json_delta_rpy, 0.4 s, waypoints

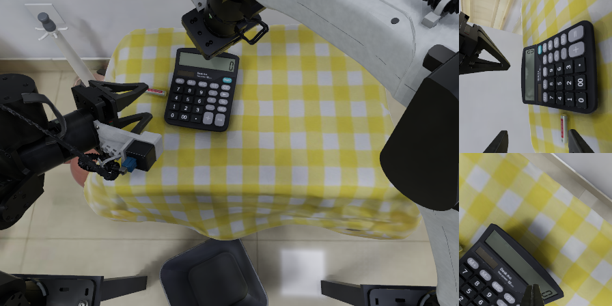R 421 38 87, 28 22 -93, 62 -78 0, 0. L 300 145 91, 65 -64 -41, -49 7 -87, 51. Camera 64 -8 544, 33 3 -94, 3 -100 -2

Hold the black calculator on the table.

{"right": {"position": {"x": -5.5, "y": -0.1, "z": -3.6}, "rotation": {"roll": -1.4, "pitch": 1.6, "yaw": 1.3}}, "left": {"position": {"x": -1.3, "y": -5.8, "z": 5.5}, "rotation": {"roll": -0.7, "pitch": -1.5, "yaw": -1.5}, "grip": 0.53}}
